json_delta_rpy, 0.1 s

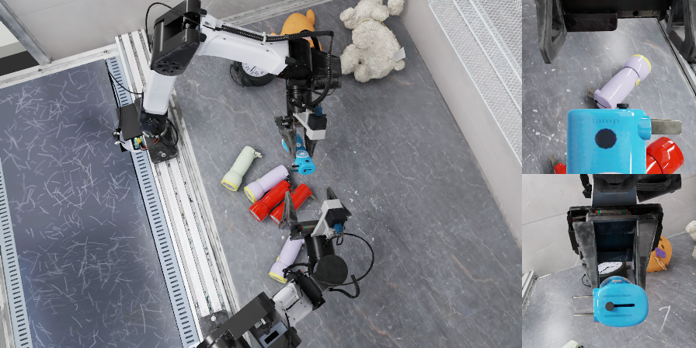R 286 -48 183, 18 98 1, 95 -17 -26, 94. L 307 47 168, -24 -86 -44, -96 16 22, 37. Camera 112 -235 1051, 10 29 -95, 94 -33 0

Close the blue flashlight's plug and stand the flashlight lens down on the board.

{"right": {"position": {"x": 5.1, "y": 5.5, "z": 0.4}, "rotation": {"roll": 0.0, "pitch": -0.6, "yaw": -0.6}}, "left": {"position": {"x": 0.6, "y": -0.1, "z": 0.9}, "rotation": {"roll": 0.1, "pitch": -0.3, "yaw": 0.0}, "grip": 0.00}}
